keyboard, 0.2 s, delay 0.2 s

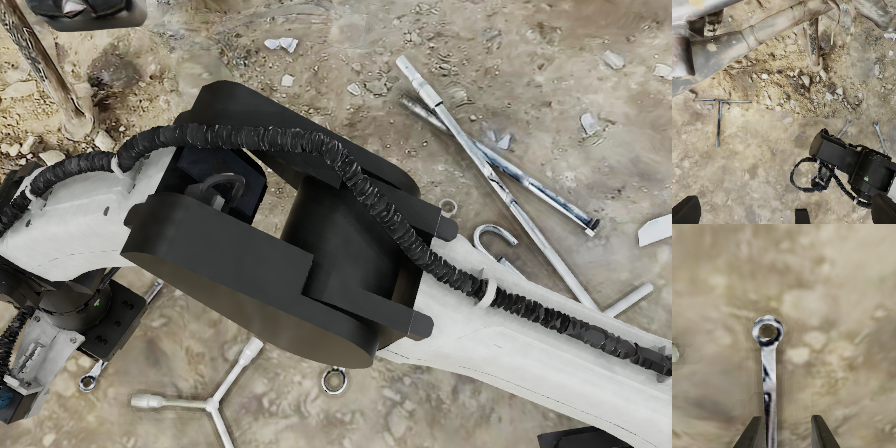R -221 665 188, -8 100 -2, -88 -6 48, 27. L -364 189 220, -6 88 47, 99 0 13, 94. Camera 698, 3 90 43, 100 -3 0

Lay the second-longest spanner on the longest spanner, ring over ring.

-
